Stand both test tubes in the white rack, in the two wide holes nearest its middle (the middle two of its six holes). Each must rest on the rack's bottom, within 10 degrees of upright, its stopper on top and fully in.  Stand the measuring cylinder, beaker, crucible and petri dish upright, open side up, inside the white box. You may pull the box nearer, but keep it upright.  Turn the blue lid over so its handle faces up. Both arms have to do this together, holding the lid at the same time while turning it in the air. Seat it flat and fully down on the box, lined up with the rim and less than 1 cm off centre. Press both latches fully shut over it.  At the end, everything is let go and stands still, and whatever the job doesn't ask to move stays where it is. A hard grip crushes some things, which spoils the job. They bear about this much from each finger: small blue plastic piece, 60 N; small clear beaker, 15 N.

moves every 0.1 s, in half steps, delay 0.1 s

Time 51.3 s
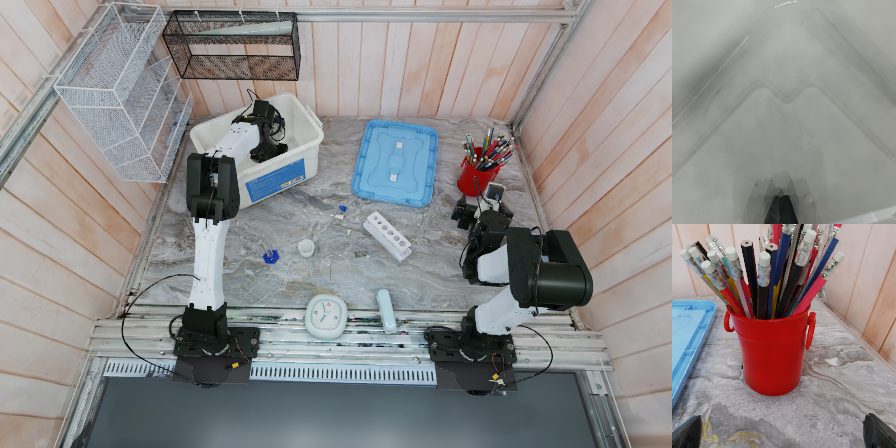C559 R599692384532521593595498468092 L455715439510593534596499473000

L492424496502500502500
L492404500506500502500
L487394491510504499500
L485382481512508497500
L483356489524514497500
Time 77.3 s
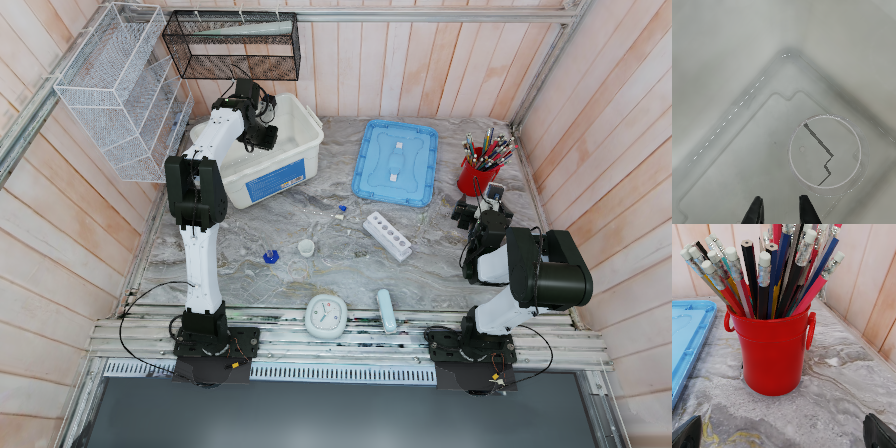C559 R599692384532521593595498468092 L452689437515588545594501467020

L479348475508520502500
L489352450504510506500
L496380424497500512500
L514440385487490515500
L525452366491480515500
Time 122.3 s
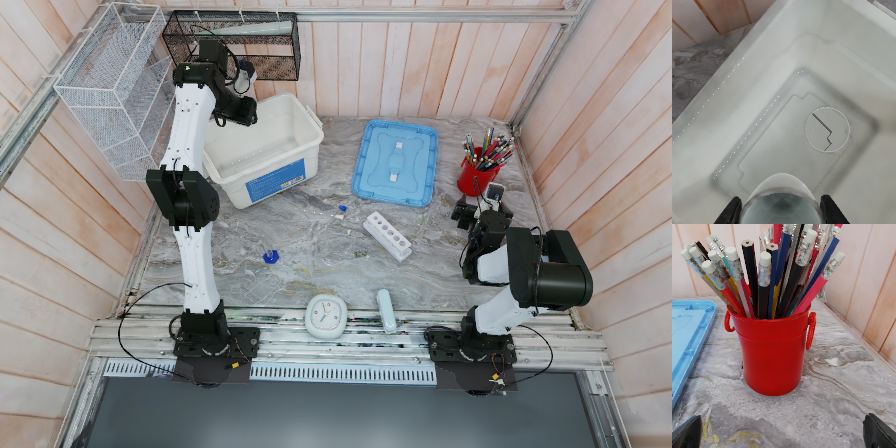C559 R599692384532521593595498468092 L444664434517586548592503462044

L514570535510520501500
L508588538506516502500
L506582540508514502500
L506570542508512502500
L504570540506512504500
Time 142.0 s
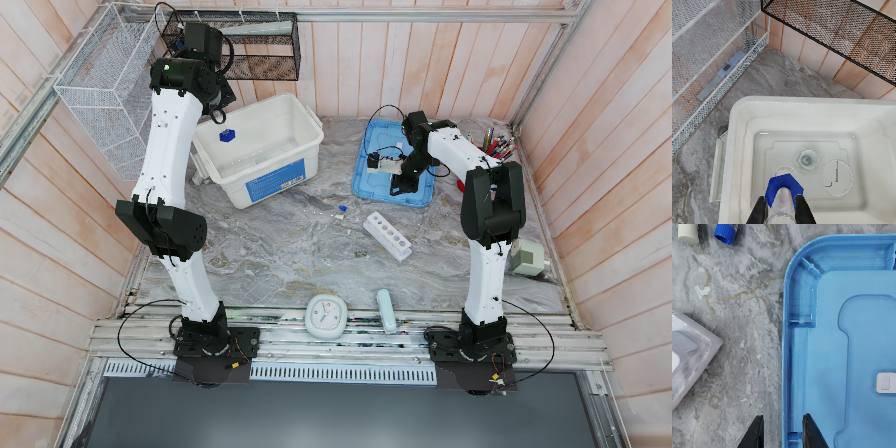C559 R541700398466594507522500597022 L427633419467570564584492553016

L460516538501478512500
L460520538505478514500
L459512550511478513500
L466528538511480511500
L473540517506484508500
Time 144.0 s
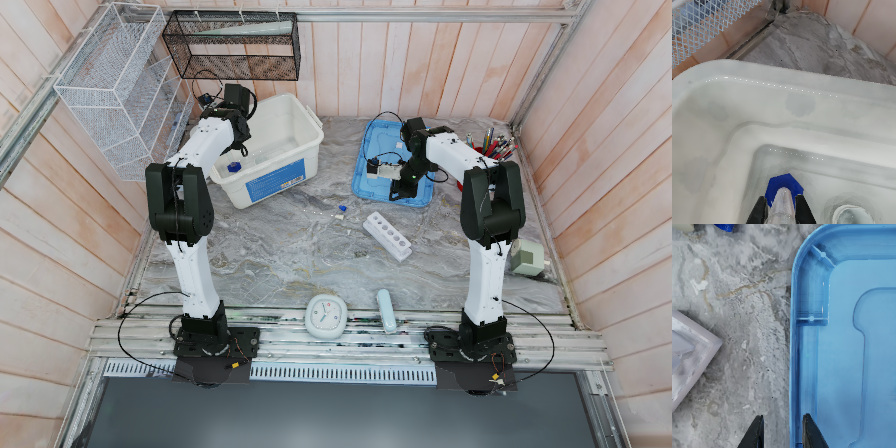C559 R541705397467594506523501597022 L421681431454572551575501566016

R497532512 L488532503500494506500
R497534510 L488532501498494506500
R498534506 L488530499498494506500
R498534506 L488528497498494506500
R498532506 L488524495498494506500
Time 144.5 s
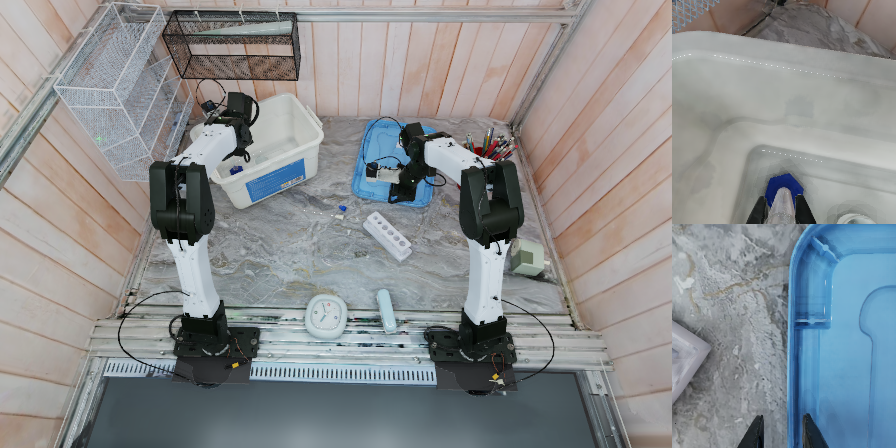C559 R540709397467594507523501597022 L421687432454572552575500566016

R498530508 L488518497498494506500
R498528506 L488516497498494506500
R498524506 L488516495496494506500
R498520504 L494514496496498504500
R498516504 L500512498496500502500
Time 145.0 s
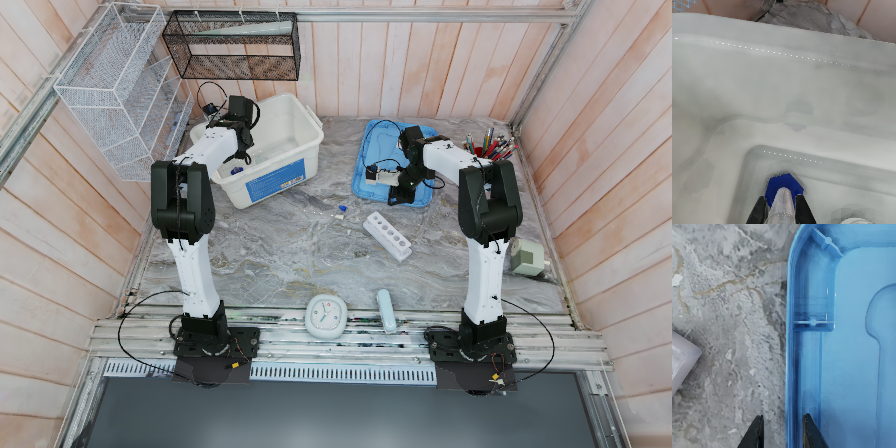C559 R540711398467594508523500597022 L421689432454571552575500567016

R500516502 L502512498
R500516502 L500512496
R500516502 L500512496
R500514502 L500512494
R498514502 L500512494
R498512502 L500512494
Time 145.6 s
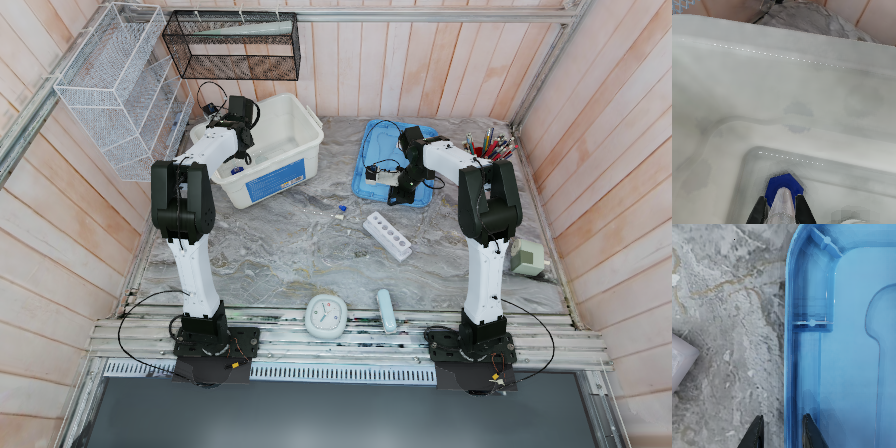C559 R540712398467594508523500597022 L421689433454571553575499567016

R498512502 L500512494
R500510502 L500512494
R498510502 L500512494
R498510502 L500512494
R498510502 L500510494
R500510502 L500510494
R498510502 L500508494
R498510502 L500508494
R498510502 L500508494
R500510502 L500508494
R500508502 L500508494
R500506500 L498508494
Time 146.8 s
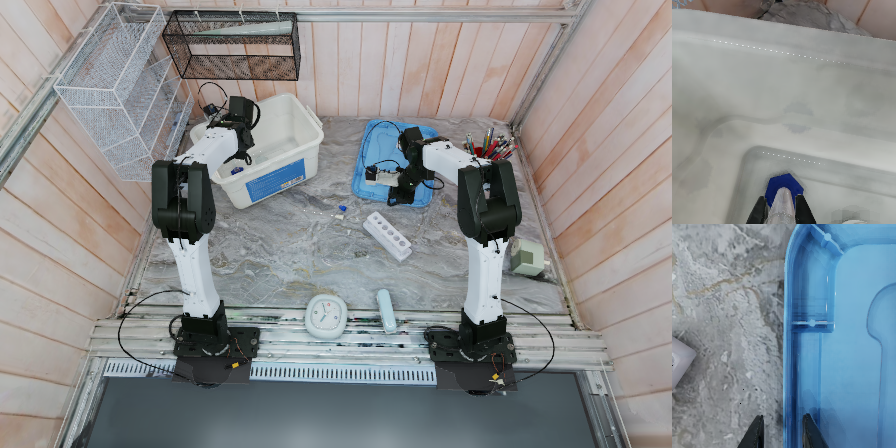C559 R540713398467594508523500597022 L421689433454571552575500567016

R498504500 L498508494
R498504502 L498506494
R498504502 L498508494
R498504502 L496506494
R498504502 L496508494
R500504502 L496506494
R500504502 L498506494
L498508494
L498506494
R500504502 L496506494
R500504502500500502478 L496508494496500502521
R500504500500500502478 L496508494496500502521
R500504496500498500493 L498506494496500502513
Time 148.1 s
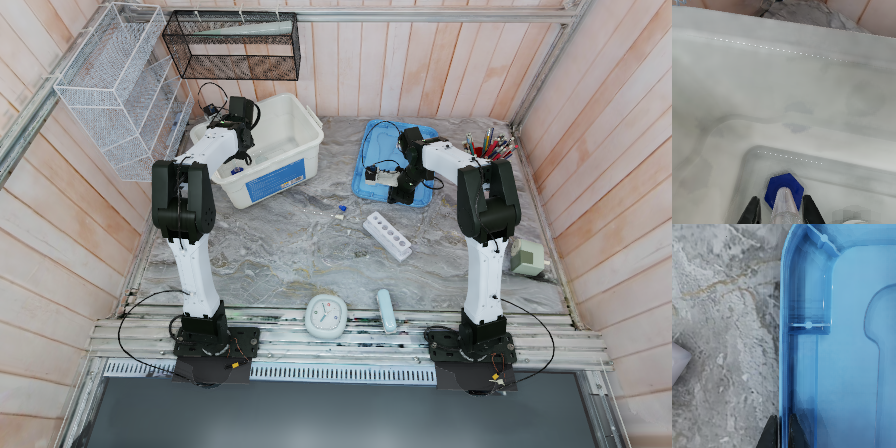C559 R540713399467594508523499597001 L421690432453572552575500567035

R500504496
R500504496 L498496498
R500504496 L498496498
R500476500508500500499 L501468488500498502500
R500450504516500497499 L507438478502498502500
R505430484516496495499 L511424475
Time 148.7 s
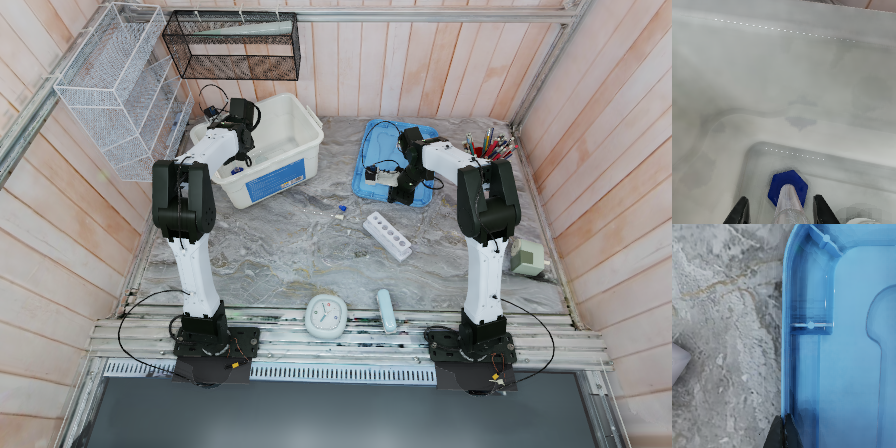C559 R540713399467594509523499597001 L420691431453573550575502567036

R510410463514492493499 L517404479510496501500
R510404463514490495499 L519396487516498501500
R508376456516482501499 L523382487516500495500
R503358444516476507499 L525374485513504489500
R504346426517470509499 L515346485511506485500
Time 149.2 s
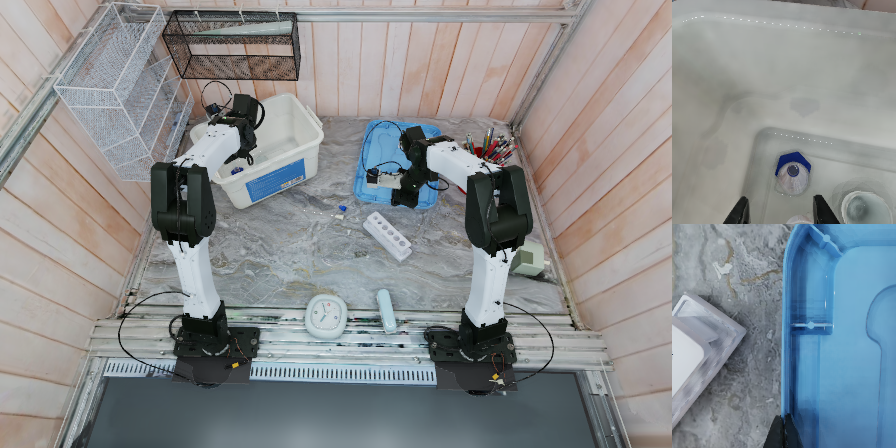C559 R542704390470595507520499598001 L423685428453574548575505566036

R504340416517464509499 L509328481509512483500
R501380438513472509499 L505360482507510486500
R499400442511474509499 L515398471505514482500
R499408448511476509499 L518436465499518478500
R499394446515474509499 L524446467499522474500
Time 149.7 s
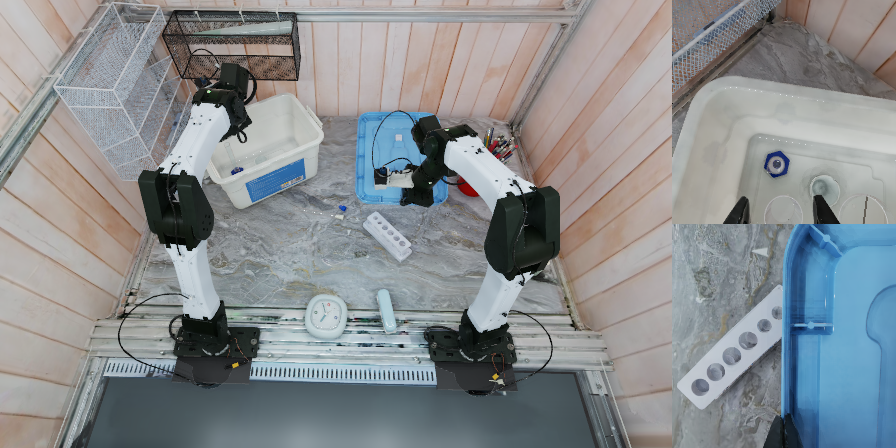C559 R544686377468595504506498600001 L426666427461575553578496563036

R496400462519478511499 L521442477505518478500
R496396458521478511499 L531438476507520474500
R497400450519478511499 L541442472508524468500
R497410452515480511499 L539446474508524470500
R497412450515482511499 L547442474512526465500
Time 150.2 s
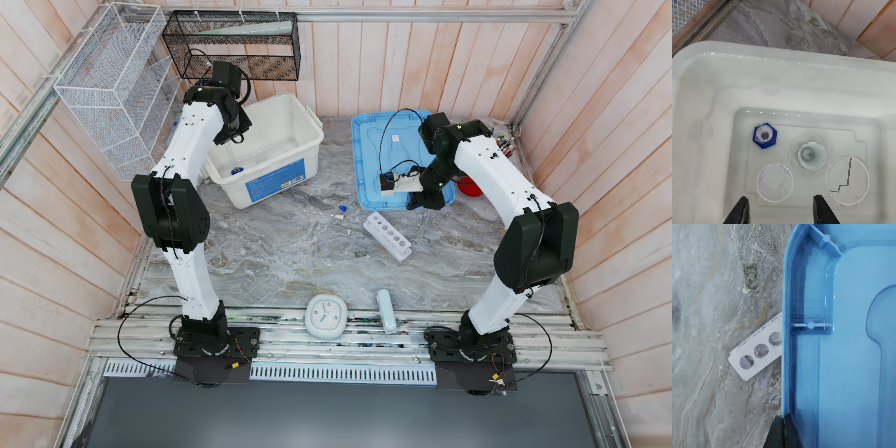C559 R546676367468595501496498600001 L431665424477582552583488555036

R497416452517484511499 L557442477514530459500
R496426458515486511499 L571442478516536455507
R494432466515488511499 L579438482519538451507
R494454492517494511499 L585438477519538451508
R493472514517496509499 L589438473517540449505
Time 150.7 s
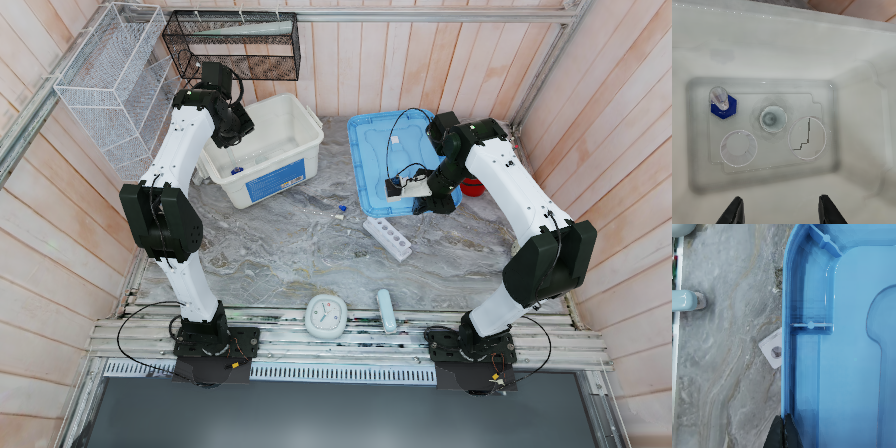C559 R547669360468595499490498599001 L441663419504584554585468542043

R491474519519498509499 L591438469517540449506
R493474516519498509499 L592440467517540449500
R493474512517496509499 L596440463515540447507
R495474510514496507499 L600438463515538447505
R494474508514496507499 L604436460517540445507
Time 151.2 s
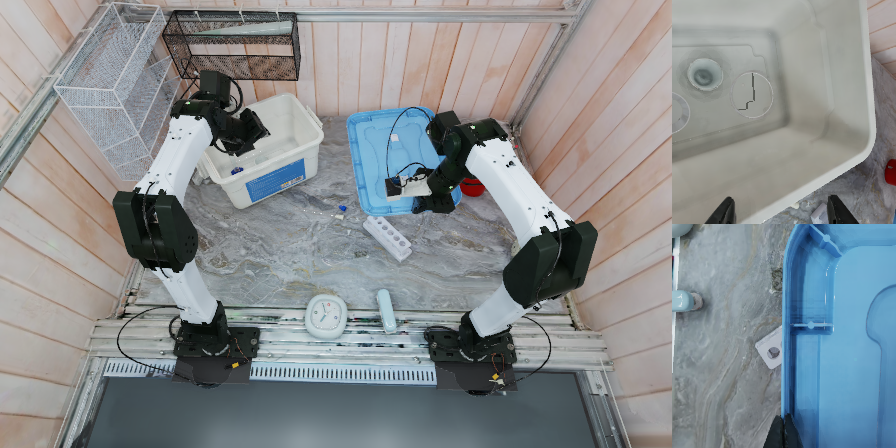C559 R547669361467594500490496599001 L455663413537579550580446527053

R494474508514496507499 L604436458517540445505
R494474508514496507499 L608434456517540445507
R494474508514498507499 L608430458517542443505
R494474508514496507499 L606430456519542443507
R494474508512498507499 L602430457519542443505
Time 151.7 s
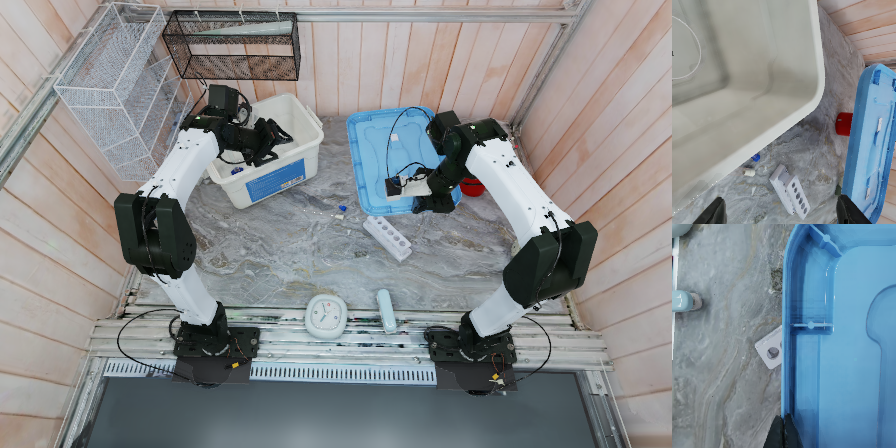C559 R546669361467594501490496599001 L471664407565565540566426514064

R494474506512498507499 L602438459517540443506
R496474506512498507499 L604444462515540443500
R496474506512498507499 L598448465515540445500
R494474506512498507499 L591450469513538449500
R494474506512496507499 L573454478514534457500
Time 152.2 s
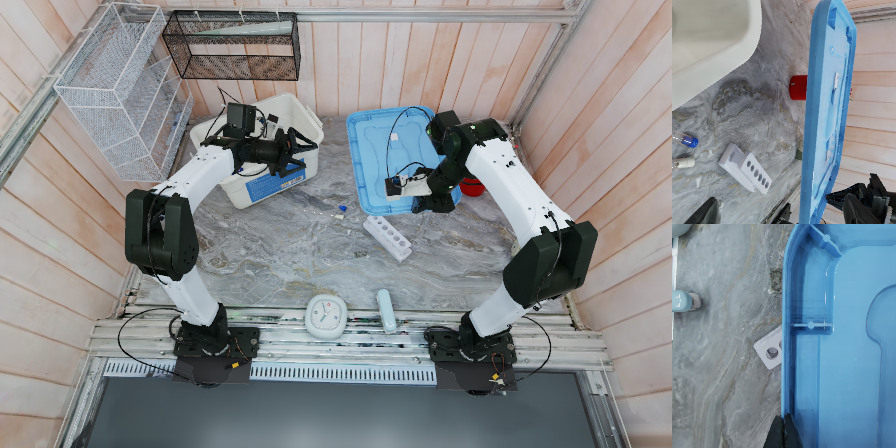C559 R546669361467594501490496599001 L488665401586544526544410504070

R494474506512498507499 L561462483512530463500
R494474506512498507499 L551464483512526467500
R494474506512498507499 L545464482511524471500
R496474506512498507499 L537464482511522475500
R496474506512498507499 L533464484511522477500
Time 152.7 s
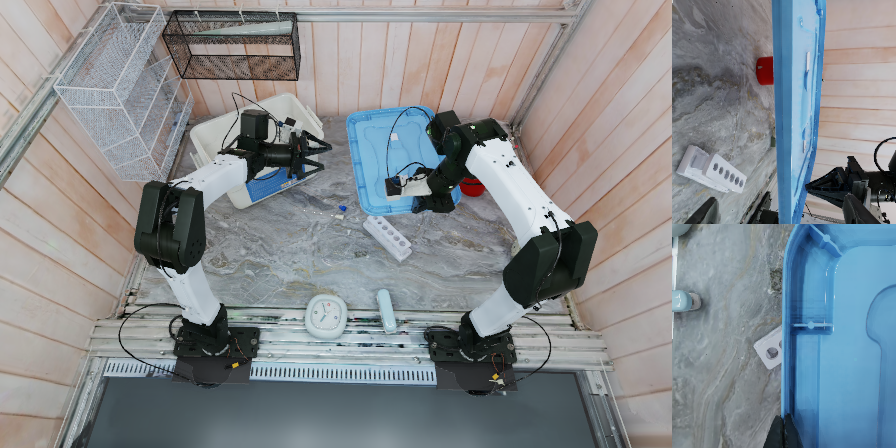C559 R546669361467594501490495599001 L498665400594529517529404499070

R494476504510498507499 L529468484511520479500
R494478504510498507499 L519474489509514485500
R494478504510498507499 L512478493508508492500
R494478504510498507499 L506478496508506494500
R494478502508498508499 L506478494508506494500
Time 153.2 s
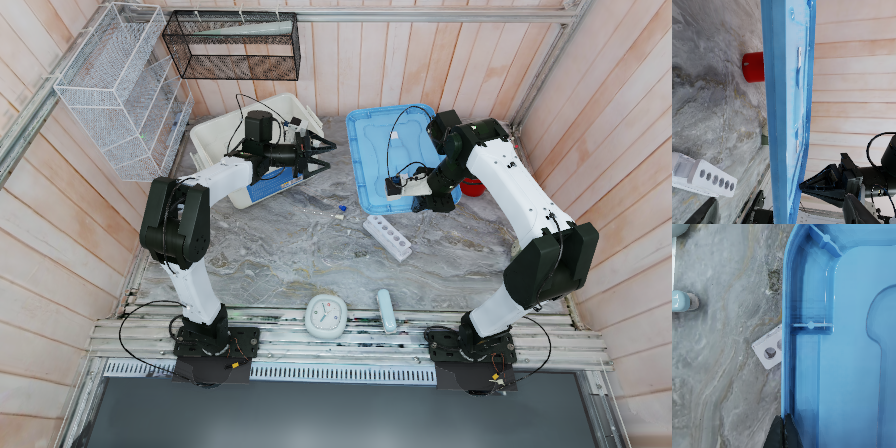C559 R546669361467594502490494599001 L501665400596523515524403497070

R494480502508498506499 L506478494508506494500
R494480502508498506499 L504478494508506496500
R494480502508498506499 L504480494508506496500
R496480504508498506499 L504480494508506496500
R496480504508498506499 L506480494508506496500
R496480504508498506499 L504480494508506496500
R496482504508498506499 L504480494508506496500
R496482504508498506499 L504480494508506496500
R494482502506498506499 L504480494508506496500
R494482502506498506499 L504480494508506496500
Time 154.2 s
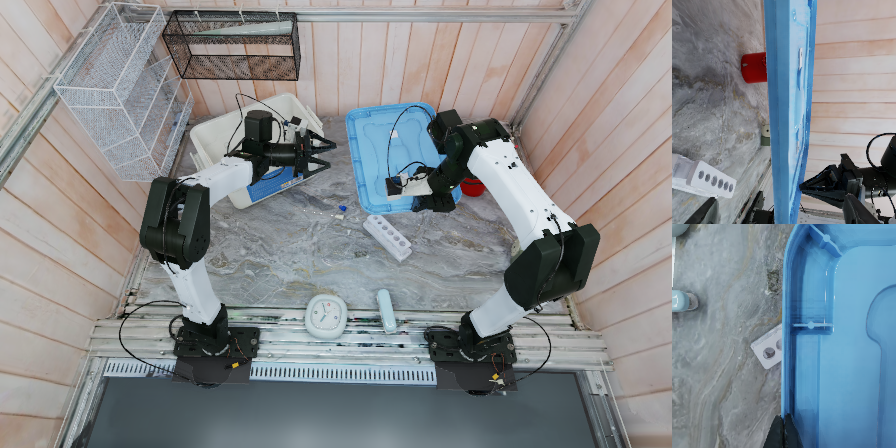C559 R546668361466594503489493599001 L501664400596523515524403496070

R494484504506498506499 L504482494508506496500
R496484504506498506499 L504482494506506496500
R496484504506498506499 L504484494506506496500
R494482504506498506499 L504486494506504496500
R494484502506498506499 L504486494504504498500
R494484502506498506499 L504488494
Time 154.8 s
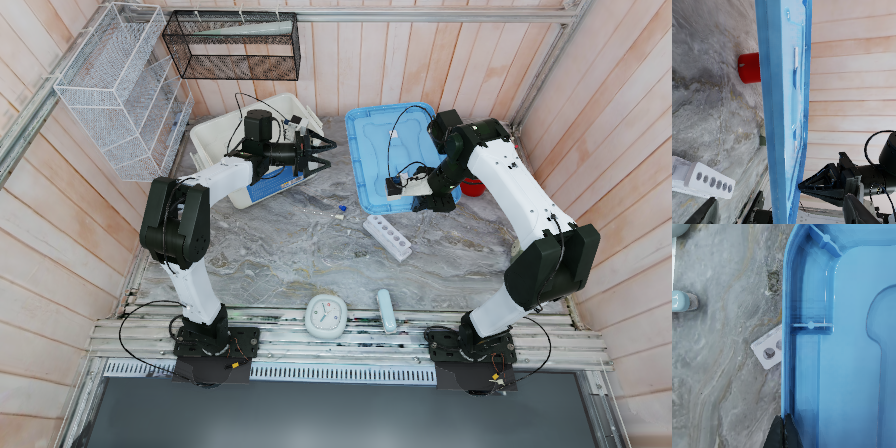C559 R546668361466594503489493599001 L501663400597522514523403494070

R496484504506500506499 L502490494
R496484504506500506499 L502490494
R494484504506498506499 L502490494
R494484502506498506499 L502490494
R494484502506498506499 L502490494
R496484504506500506499 L504490494
R496484504506500506499 L502490496
R496484504506498506499 L502490498
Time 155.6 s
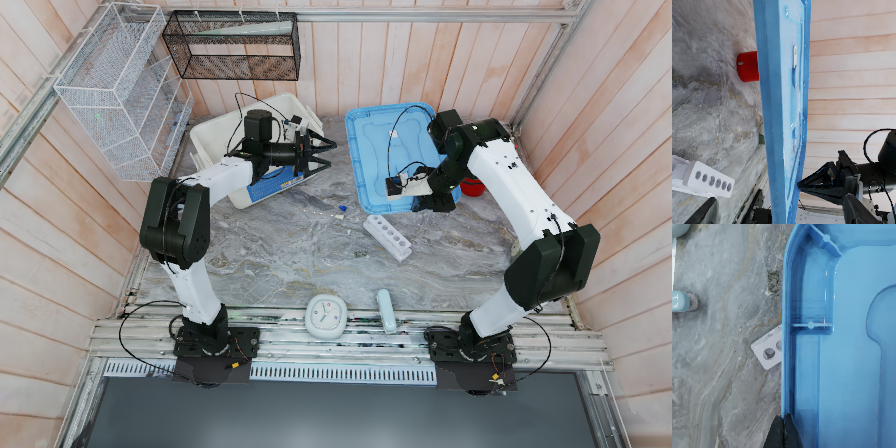C559 R546668361466594503489493599001 L501663400597521514522403494070

R494484502506498506499 L502490498
R494484502506498506499 L502490498
R494484502506498506499 L516498499
R496484504506500506499 L530506500500500498500
R496484502506500506499 L548516501498500496500
R494484504506498504499 L560528507496498494500
R496486504506498504499 L565522517498496494500
R496488504504500504499 L561508521502494496500
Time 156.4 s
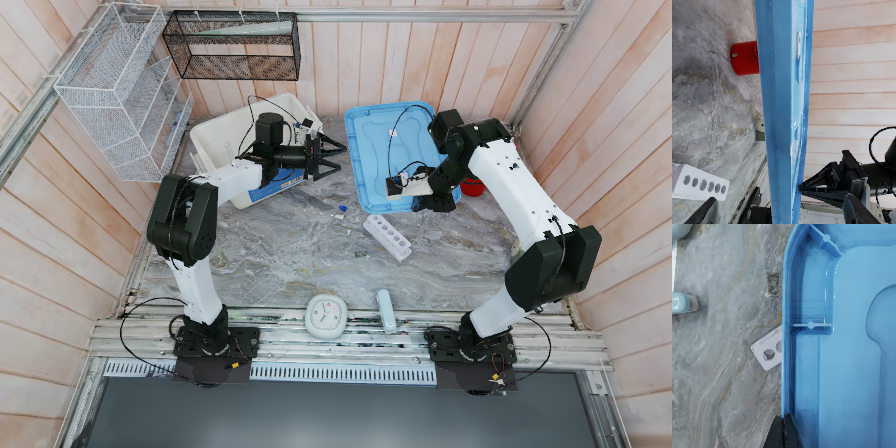C559 R546667361465594503489492599001 L509666398598520509520402495070

R496488504504500504499 L543494524504492496500
R496488504504500504499 L537482526508490496500
R496488504504500504499 L533482526508490496500
R496488504504500504499 L533490524506492496500
R496488504504500504499 L527494521504494498500
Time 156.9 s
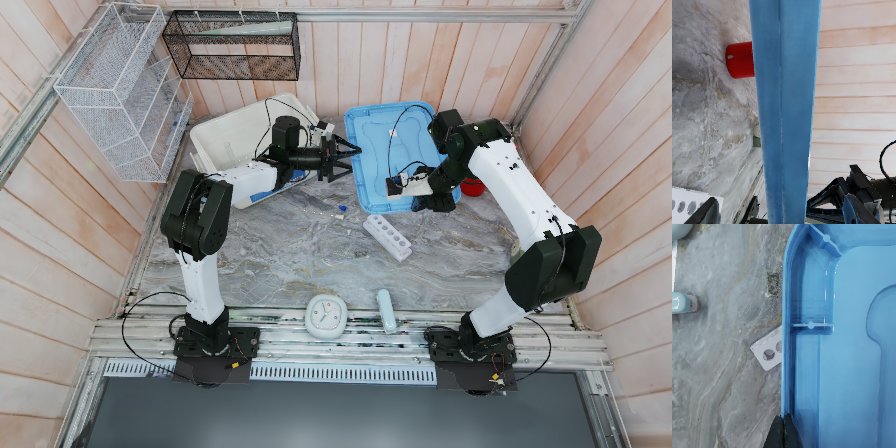C559 R546667361465594503489492599001 L518668399598519510519402495070

R496488504504500504499 L521494519502494498500
R496488504 L519492517504492498500
R496490504 L515490515504494498500
R498492504 L511498511
R500494504 L505502510500496498500
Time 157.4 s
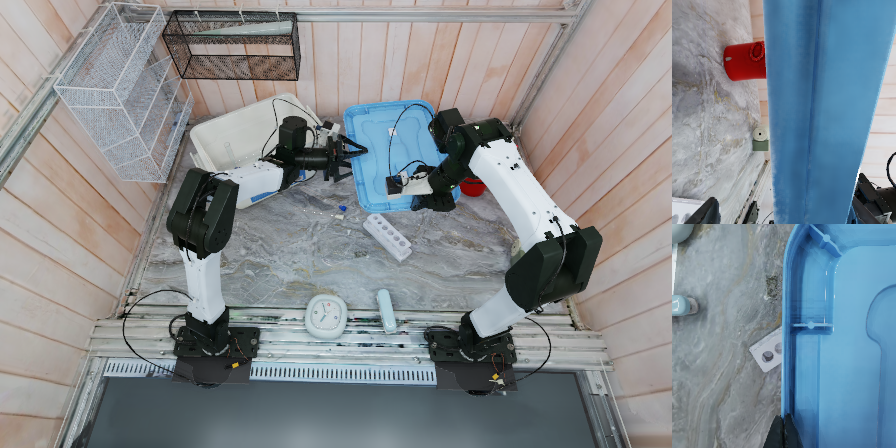C559 R546667361464593504489491599001 L520668400598519510520402495070

R500496504 L500506508
R500496504 L500508508498496500500
R500496504 L500508506498496500460
R500496504 L500508506498496500460
R500496504 L500508506498496500460
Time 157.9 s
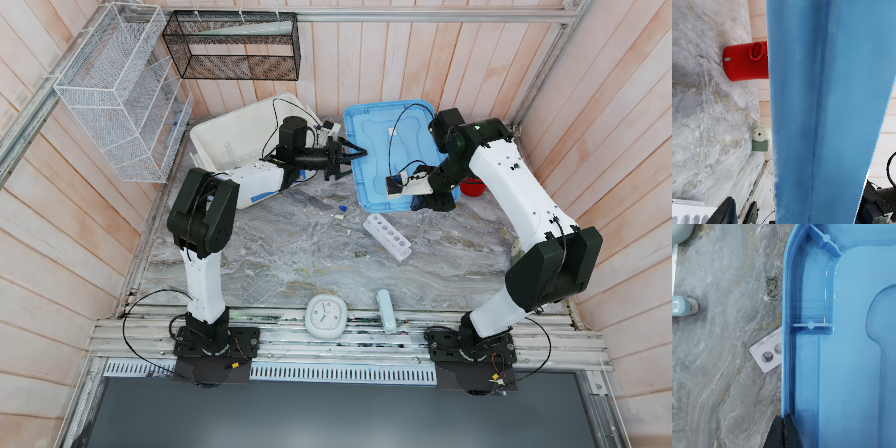C559 R546667361464593504489491599001 L521668400598519510519402494041

R500496504 L500508506498496500469
R500496504 L498510508498496500478
R498496504 L496512508500496502485
R498496504 L498512508500496502486
R498496504 L498512508500496502486
R498496504 L498512508
R498496504 L498512508
R498496504 L498512508
R498496504 L498512508
R498496504 L498512506
R498496504 L498510506
R498496504 L498510506
R498496504 L498510504
R498496504 L500510504
R498496504 L500510504
R498496504 L500510504
R498496504 L498510504
R498496502 L498512504
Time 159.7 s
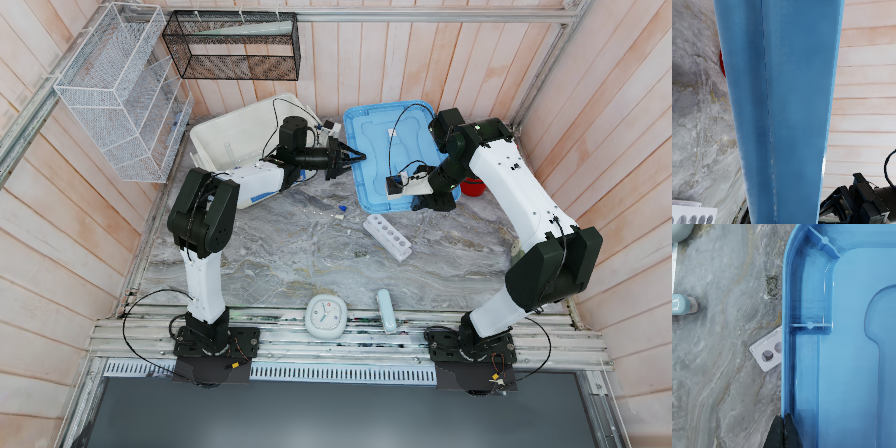C559 R546666361464593504488491599001 L521667400598518510518402495015

R498496502 L498512504
R498498502 L498512504
R498498506504498500499 L496482504504498502490
R501498510506496500499 L494452502510498499490
R501498510506496500499 L494448502510498499490
R499492522516494503499 L487436511518492503490
R498488532524492505499 L481424519526488505490
R495480550536486506499 L474404529536484506490
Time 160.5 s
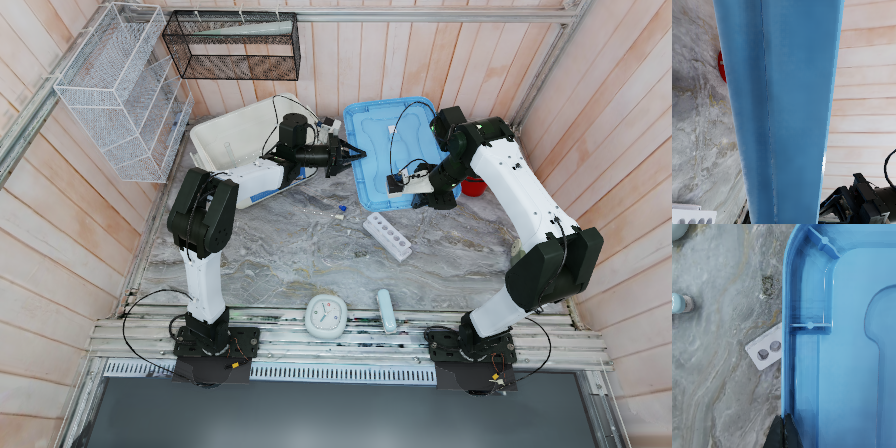C559 R546665363463593508487486598001 L521664401598518512519402491015

R489476563543484510499 L468392536544482506490
R489482555536486508499 L470408530536484506490
R485480561539484510499 L468406530538482506490
R482478567543484510499 L466402530542482506490
R483482557537486510499 L469414524534484506490
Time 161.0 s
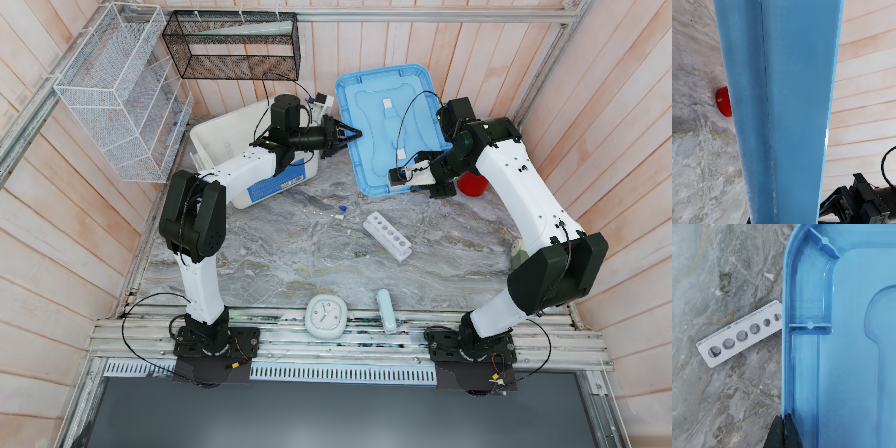C559 R545661372460588523481467592001 L518652407596518522523407473015

R480482567539484510499 L467408526538482506490
R478482575541482512499 L465404526542482508490
R479488563535486510499 L471418520534484506490
R476486573539484512499 L465412520538482506490
R472484582541482512499 L461408522542482508490
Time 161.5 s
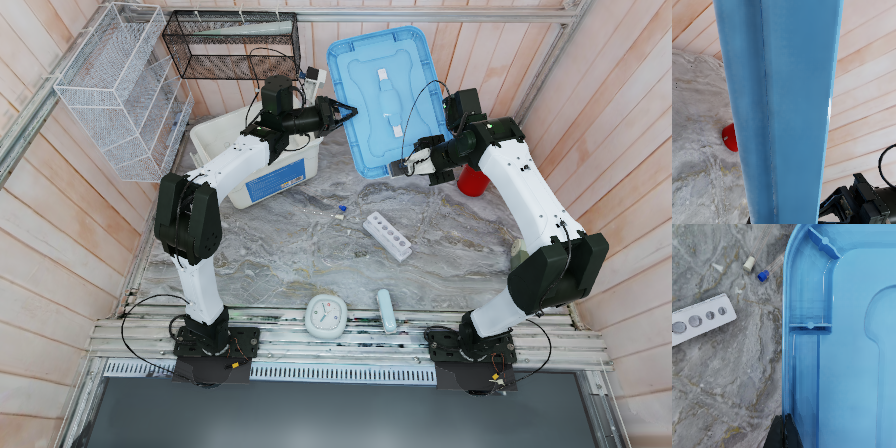C559 R544657382455580539476447581001 L514640413593514533528415455015

R469474596549480511499 L459394524548480507490
R465464604555478513499 L457386524553478509490
R463456604557480513499 L459382520555478509490
R463446604561480513499 L459380516557478509490
R463436602563480513499 L463384512557480509490
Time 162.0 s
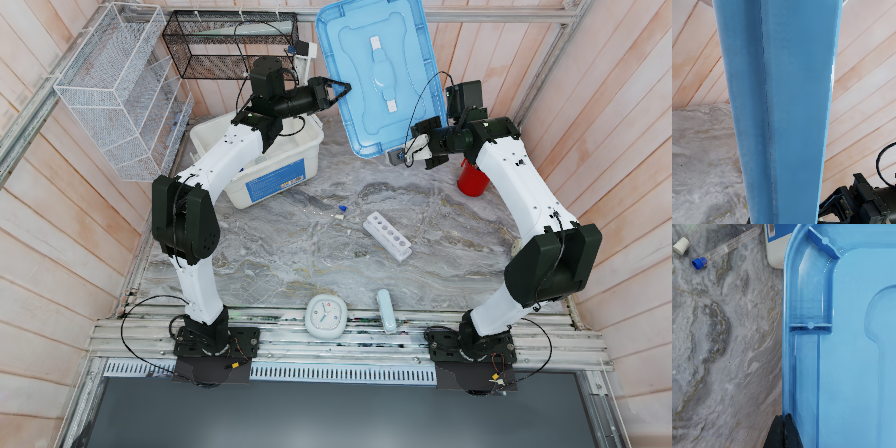C559 R541651398447563556472424559001 L510624419589506545537433436015

R461430600563480513499 L465390512557480509490
R461420596565482513499 L469396512555480511490
R463410594567482514499 L473400513555482511490
R467404588567486514499 L476400509559484509490
R468404584567486512499 L478402509559484509490
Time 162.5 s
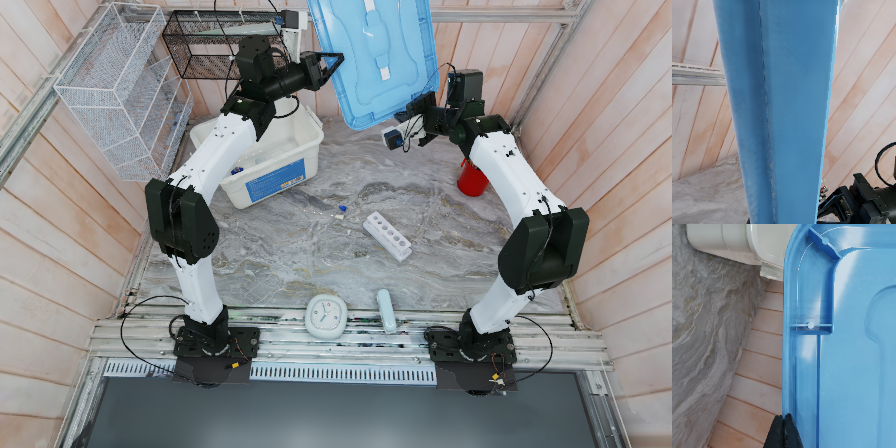C559 R537640415438539568473408528001 L506607422584495554547460422015

R468406576565486513499 L482408503557486509490
R470402570565488515499 L484406499559486509490
R473398561565490515499 L485408489559486509490
R475396553565490515499 L487410483559488509490
R478394547565490515499 L493414476557490509490
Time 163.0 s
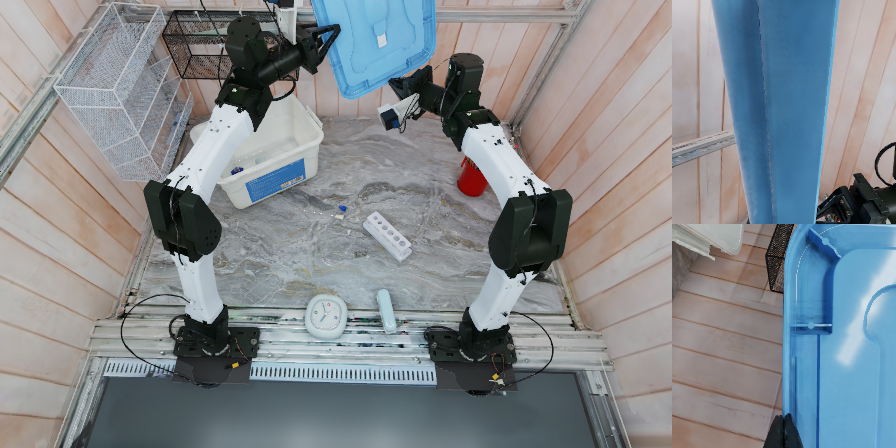C559 R533628428432512572477403495001 L504592422581481555554490416015

R482394541565492515499 L499416472557490511490
R486394531563492515499 L506422464557494511490
R489394523563494515499 L510426459557496511490
R493398514561494515499 L512432455557498511490
R496400508559496517499 L514438453555500513490
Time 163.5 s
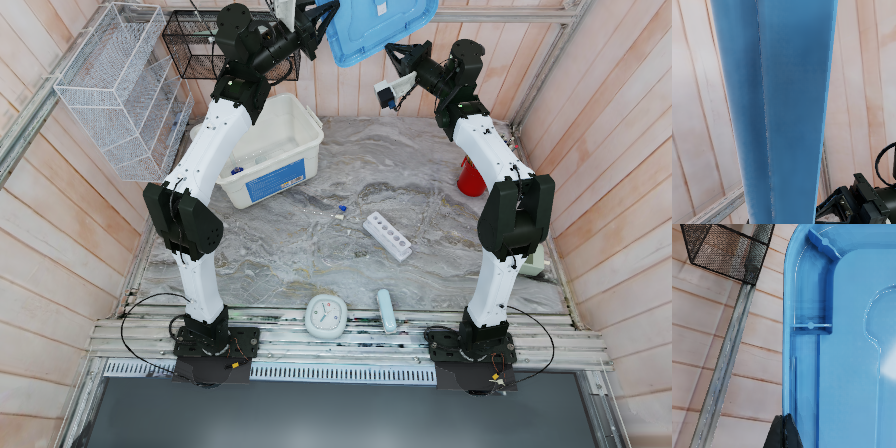C559 R531611436429483568484409461001 L504577417581468549557522421015

R500406502557496517499 L513446451555500513490
R504408498557498517499 L515450449553502513490
R508412492555500519499 L517456445553502515490
R513414487553502521499 L519460445551502515490
R517420481551504523499 L519466443549504515490
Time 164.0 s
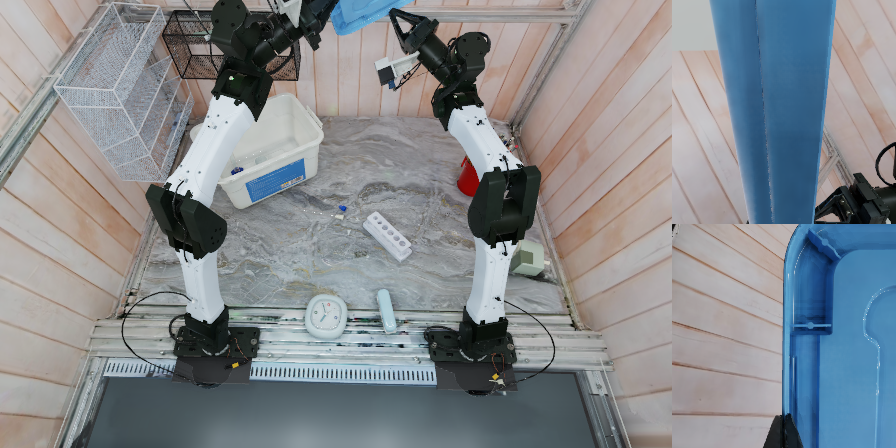C559 R532596437430459559489425435001 L507568408583459538555549432015

R521422477551506525499 L519470441549504515490
R518430471549504525499 L519478439545506518490
R518438467547504526499 L519484439541506520490
R516446463546504528499 L512484431539506522490
R512452457544504528499 L506480422539506522490
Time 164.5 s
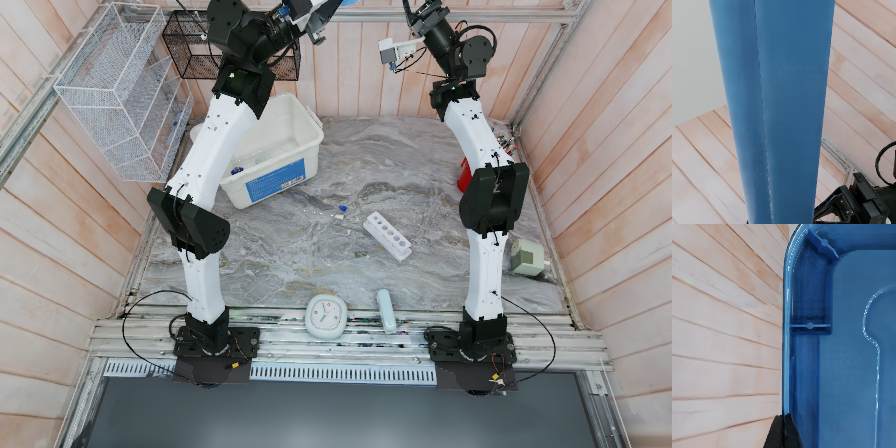C559 R535579431437434540493453412001 L512561395588456519548576455015

R507472472529502522499 L501488442523504519490
R502476468529502524499 L497488438525504519490
R500476460533502526499 L492488430527506519490
R501474452538504530499 L494490420531508522490
R503478448536504530499 L494492420531508524490
